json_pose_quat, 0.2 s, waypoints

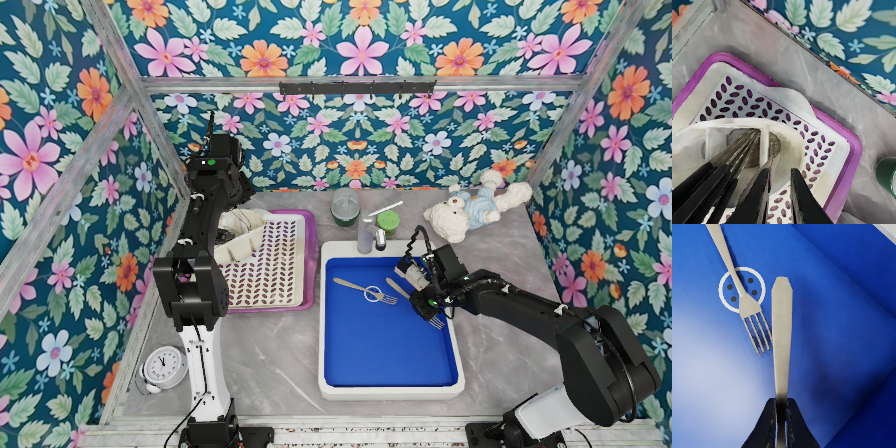R 305 -131 60, 33 31 -89, 66 -75 -1, 9. L 541 331 193, 49 12 -86, 51 -84 17, 16. Camera -109 70 892, 63 0 -78, -1 -100 -1
{"right": {"position": [0.305, -0.131, 0.060], "rotation": [0.086, -0.909, -0.345, -0.216], "gripper": 0.009}, "left": {"position": [0.541, 0.331, 0.193], "rotation": [0.013, 0.923, 0.281, 0.264], "gripper": 0.016}}

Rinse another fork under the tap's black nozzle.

{"right": {"position": [0.286, -0.116, 0.095], "rotation": [0.143, -0.864, -0.375, -0.303], "gripper": 0.000}, "left": {"rotation": [0.013, 0.922, 0.281, 0.265], "gripper": 0.017}}
